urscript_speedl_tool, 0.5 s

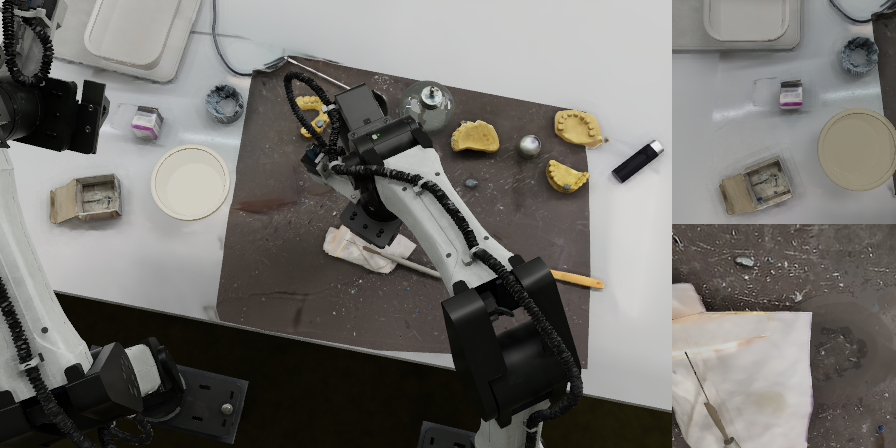R 59 1048 264, 2 100 -4, 56 2 83, 29. L -283 791 328, 11 88 46, 97 0 -24, 94. Camera 1101, 0 97 24, 100 0 0

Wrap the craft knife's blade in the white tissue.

speedl(in_tool([0.001, 0.000, 0.033, -0.01, 0.01, 0.00]), a=5) # right
rq_move(172) # right
speedl(in_tool([0.000, 0.000, 0.000, 0.00, 0.00, 0.00]), a=5) # left
rq_move(0) # left
